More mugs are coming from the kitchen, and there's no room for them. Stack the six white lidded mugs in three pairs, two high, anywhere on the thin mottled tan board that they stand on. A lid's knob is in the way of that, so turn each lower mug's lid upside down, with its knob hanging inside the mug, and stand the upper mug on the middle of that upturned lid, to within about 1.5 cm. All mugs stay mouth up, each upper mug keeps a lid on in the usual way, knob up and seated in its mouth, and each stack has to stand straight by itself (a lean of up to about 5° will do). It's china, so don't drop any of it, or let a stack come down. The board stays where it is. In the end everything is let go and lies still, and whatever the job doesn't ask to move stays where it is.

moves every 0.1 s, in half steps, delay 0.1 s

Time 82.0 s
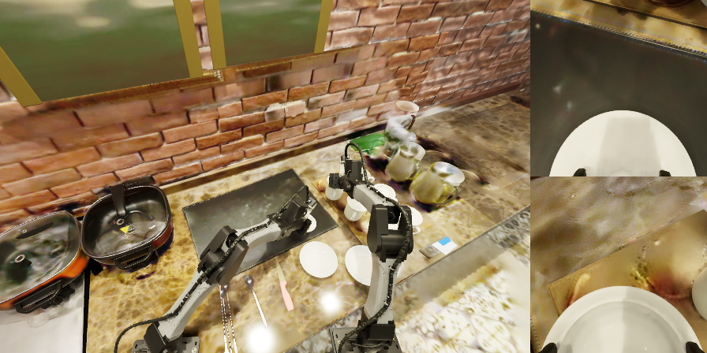C546 R588696433504563578600500496072 L548716390555565553568501427042

R500508498 L502496502
R498508498
R500508498
R500508498
R500508498
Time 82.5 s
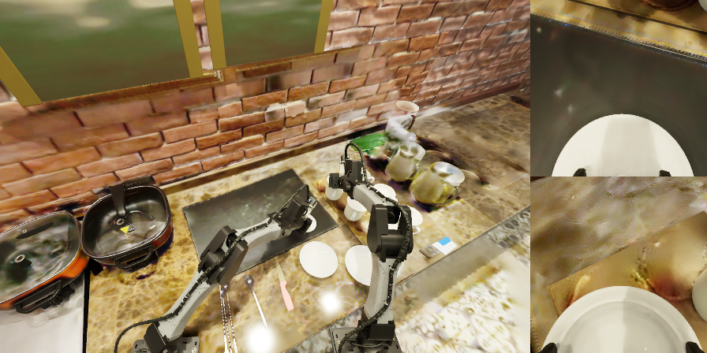C546 R588696434504562578600500496072 L549716391555565553568501427042

R499508496
R499506496 L500496502
R499506496 L500496502
R499506496 L500496502
R499506496
R499506496
R499506496498500498517 L500498500500500500460
R499506496498500498517 L500498500500500500460
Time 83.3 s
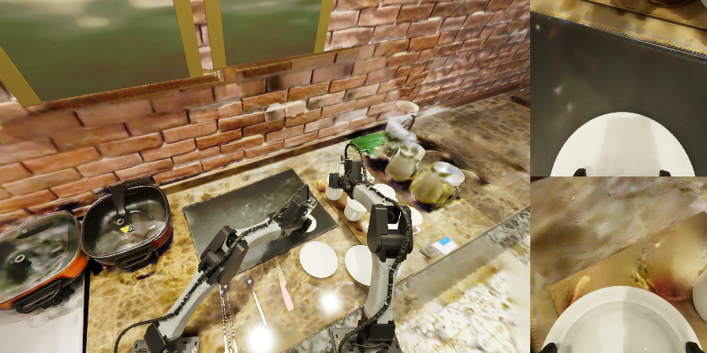C546 R588696434504562578600500496074 L549716391555565553568501427031

R502504498498500498513 L500500500500500500480
L500502500500500500484
L500502500500500500484
L500502500500500500484
R499492496 L500490500
R499482494 L500478500
R496452488496498503500 L500452500
R493424483497498507500 L500426500
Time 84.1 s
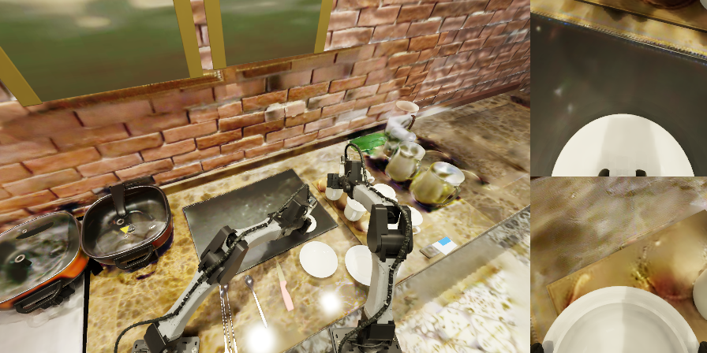C546 R588697433504563578600500496088 L549716391554566552568501427016

R473402472494492523500 L479396495500492486490
R450382468497488541500 L460370492501484471490
R434370466497486555500 L435362485501474455490
R428364467500486563500 L422348495506468438490
R421370466501484567500 L420344505510462427490
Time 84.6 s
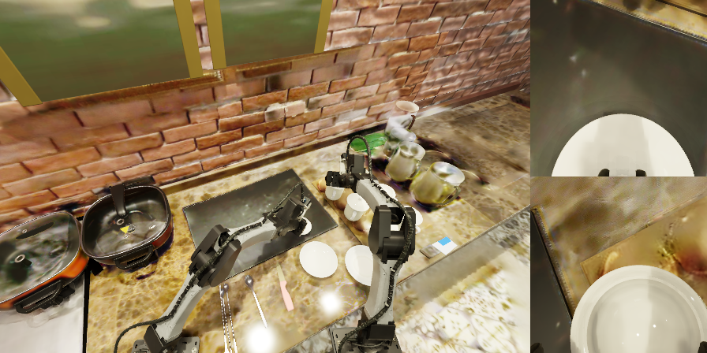C546 R581691428489571569599516499088 L540711385552568551574494433016

R418380461497484569500 L422350509512460423490
R416388457495482570500 L432356505513460421490
R412386456497482569500 L436358503513462419490
R405384453499482569500 L444358503513462419490
R402382449502484571500 L445356509513460419490
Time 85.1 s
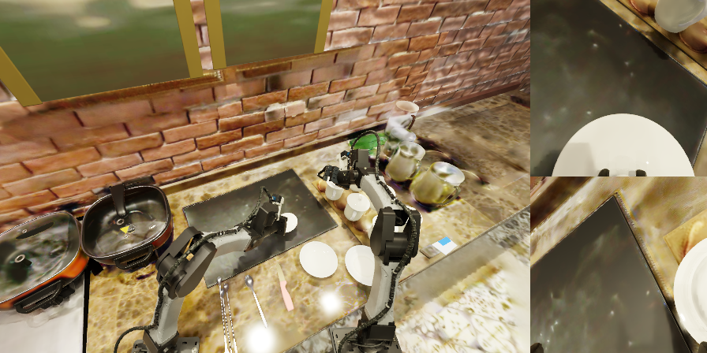C546 R568683422456567560584554502088 L522701382557552564582466454016

R395394440500482571500 L451358512513458419490
R389402440500482571500 L455362512513458421490
R383406442501480569500 L462368514513458423490
R383402444505480568500 L466372514512456423490
R394398451511482563500 L470376513512456423490
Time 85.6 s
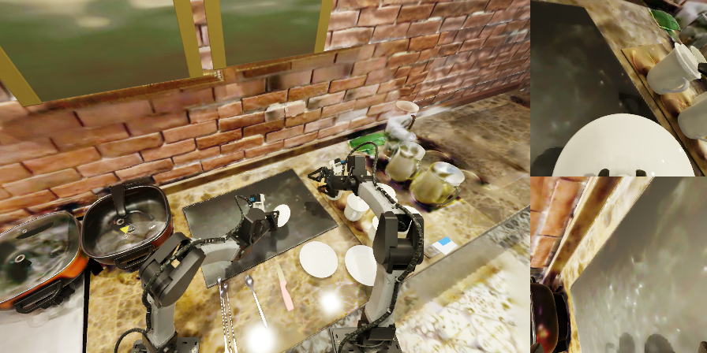C546 R550678411429550549556583497088 L513690383554533578573436476016

R406396457514484559500 L471378511510456423490
R417394463515486552500 L476380504510458423490
R423394466516488550500 L474382502510458423490
R429396465518488546500 L470384501510456423490
R433398464517488544500 L468384503508456424490
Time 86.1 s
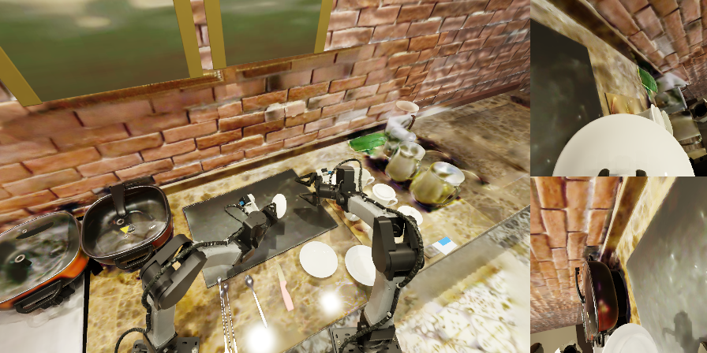C546 R534676402414528542527596491088 L510682386539518590551414495016

R442398467519490541500 L470384503508458426490
R448398468520490537500 L472382505510460427490
R457404471522492533500 L474390502512464435490
R465410475521494527500 L476402500511470443490
R474422478520494521500 L477418498509478454490
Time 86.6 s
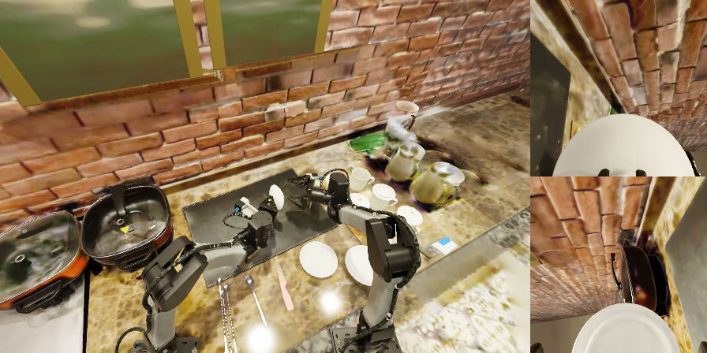C546 R523672397408511538507599489088 L507673387520509598520402505016

R481430483519496517500 L481428495508484464490
R488438488518496513500 L487438494508490474490
R492446489518498509500 L492440491509494482490
R494454491517498505500 L496442490510496484490
R494460489515498504500 L496442490510498486490
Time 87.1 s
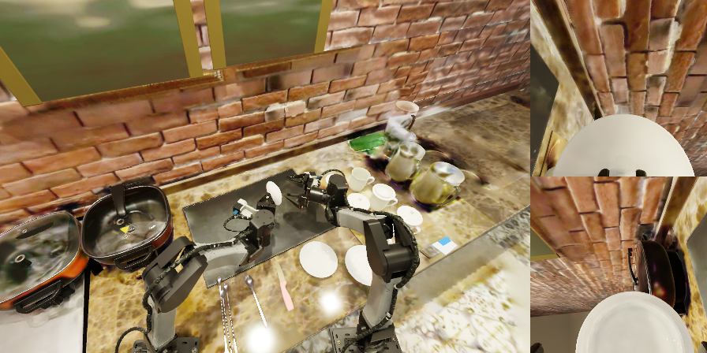C546 R521668396407504537500600491088 L505670388512507599507400506016

R494460491515498504500 L497444492510500488490
R494462491515498504500 L499444492510500488490
R494462491515498504500 L499446492510500488490
R496468490511498502500 L499452494509500490490
R499474492508500501500 L499470496505500493490
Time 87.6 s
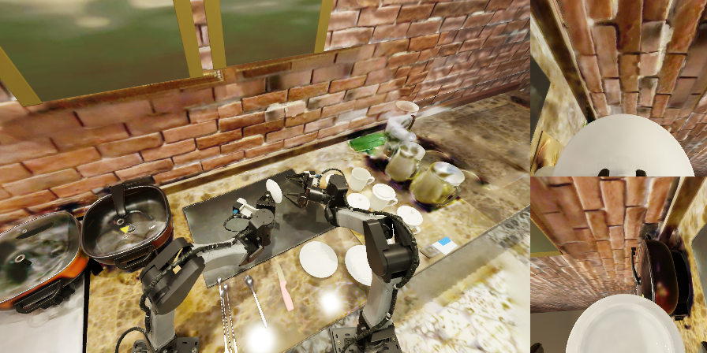C546 R520666396407501537499600494088 L504665387512504599504400503016

R499480494 L498490500
R500490498 L500504500
L500508502
R500506502 L500508502
R500506502 L500508502
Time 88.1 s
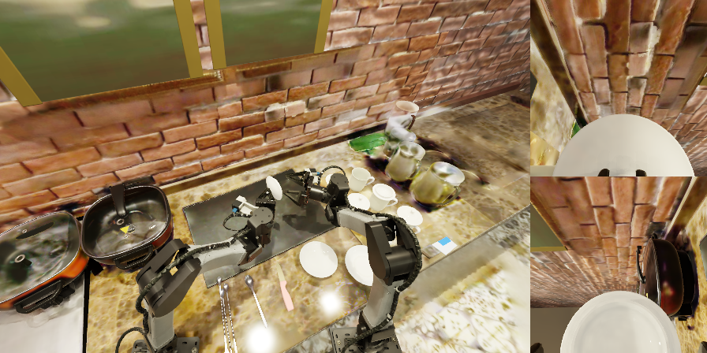C546 R520662395407499537499600498088 L504662386512501599501400501016

R500506502 L500508500
R500506502 L500508500
R500506502 L500508500
R500506502 L500508500
R500506502 L500508500
R500506502 L500508500
R500504502 L500508500
L500508500
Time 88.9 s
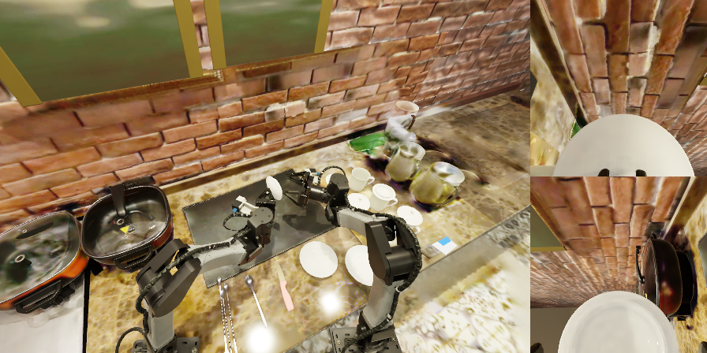C546 R520662395407500537499600498088 L504662386512501599501400501016

L500508500
R492502499 L500508500
R483502497 L500508500
R466502491 L500508500
R454502489 L500506500
R456502491 L500506502
R464500494 L500504502
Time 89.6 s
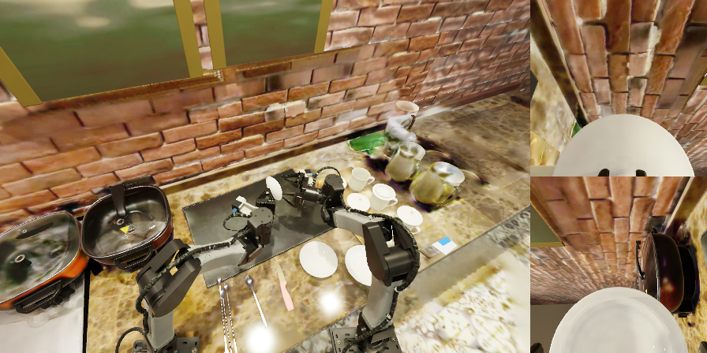C546 R514662392406500534499600498088 L504662386512501599501400501016

R480500499 L500504502
R486500502500506500500 L500504502
R492500501500504500491 L500504500
R494500499500502502491 L502504500
R496500499500502502495 L502504500
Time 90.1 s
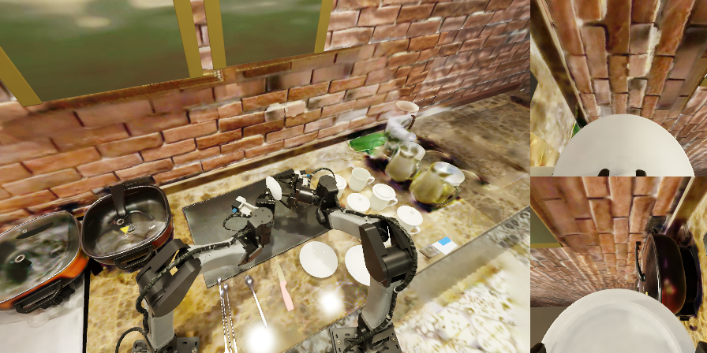C546 R510663392407500536499600498082 L504662386511501599501400501016

R495500497 L502504502
R495498497 L500504502
R495496497 L502504502
R495496497
R495494497
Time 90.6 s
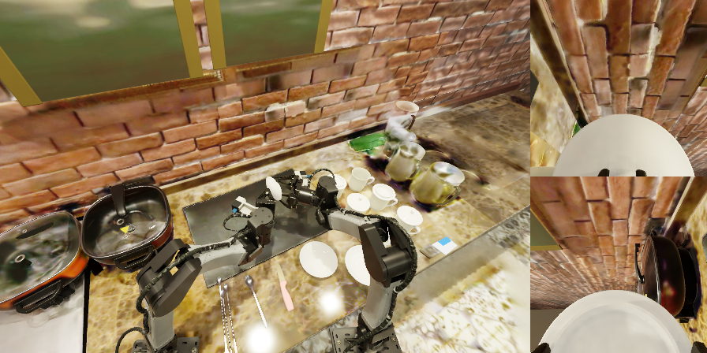C546 R510663392407500537499600498080 L504663386511501599501400501016

R497496496
R497496496
R497498496
R497498496
R497498496
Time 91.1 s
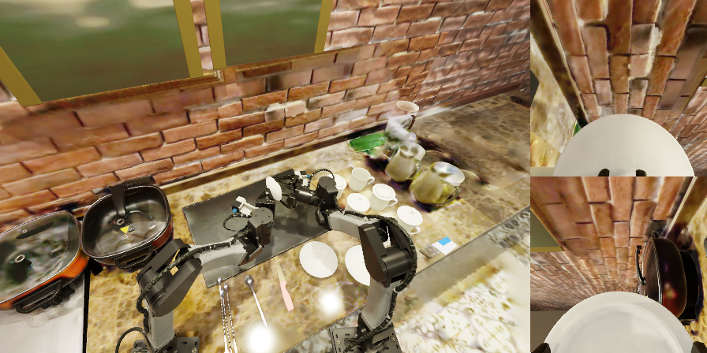C546 R510663392407500538499600498080 L504663387511502599501400501016

R497498496
R497498496
R497498496
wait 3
R500498498500498500481
R498498498500498500481
R498500498500498500489
R498500498500498500490
R498500498500498500490
R498498498 L502498500500502500520
R498498498 L502498500500502500520
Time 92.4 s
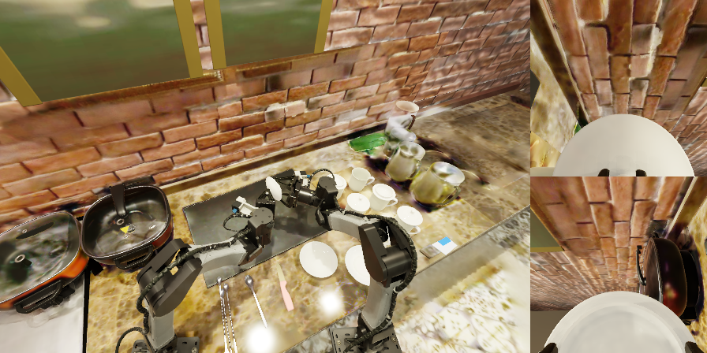C546 R510663392407500538499600498072 L504663387511502599501400502017

R500498498 L502498500500502500517
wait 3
R509498507 L496498490
R518500511500500498490 L493498483
R538502520503502491490 L474500466500500500506
R558502529504506485490 L453498449500498500506
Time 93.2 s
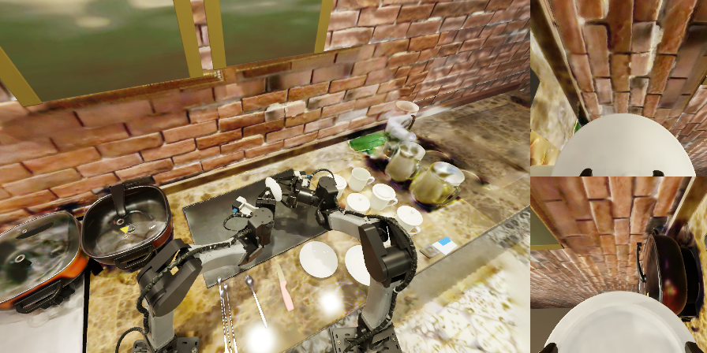C546 R510663391406500535499600497072 L504664386513502599502400502036

R580502543508514476490 L425490440
R603502556511522470490 L409474440505496495500
R613500556512526464490 L409470452507494495500
R612496550516524461490 L416478461505494495500
R615500548515524457490 L433486477504492497500
